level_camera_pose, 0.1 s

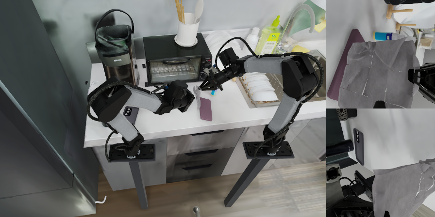R 184 749 753, -80 59 -7, 59 80 -2, 8. L 141 768 708, 63 48 61, 40 -87 27, 0. Camera 902, 0 77 64, 100 0 0
R546687438420559493559580498008 L535692427563548561540413527000

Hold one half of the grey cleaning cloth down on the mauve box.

R548687437419558493559581497004 L535691427563547562540412527000
